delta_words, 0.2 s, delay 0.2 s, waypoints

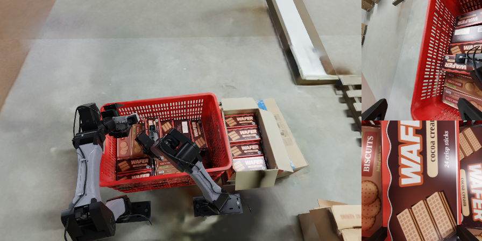R -159 1066 418, -11 86 50, 99 5 13, 73. L -242 748 421, 39 60 70, 25 67 -70, 91. Camera 1294, -1 88 47, 100 1 0

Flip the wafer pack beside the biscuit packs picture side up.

R left 7 down 26 near 1 tipnear 1 close 5 L right 0 tipnear 1 open 1
